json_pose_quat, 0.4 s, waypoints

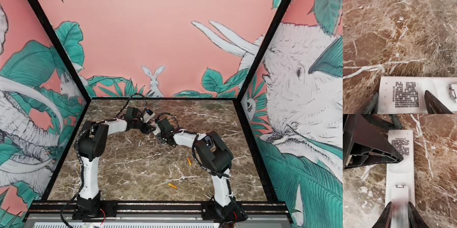R 393 6 38, 48 33 -81, 57 -82 0, 24. L 476 73 27, 36 -67 -65, -80 -58 16, 65. Camera -119 -57 880, 63 0 -77, 1 -100 0
{"right": {"position": [0.393, 0.006, 0.038], "rotation": [0.089, -0.908, -0.284, -0.294], "gripper": 0.024}, "left": {"position": [0.476, 0.073, 0.027], "rotation": [0.252, 0.825, -0.382, 0.333], "gripper": 0.065}}

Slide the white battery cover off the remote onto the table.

{"right": {"position": [0.418, -0.004, 0.068], "rotation": [0.097, -0.900, -0.281, -0.318], "gripper": 0.019}, "left": {"position": [0.475, 0.073, 0.027], "rotation": [0.251, 0.826, -0.381, 0.330], "gripper": 0.063}}
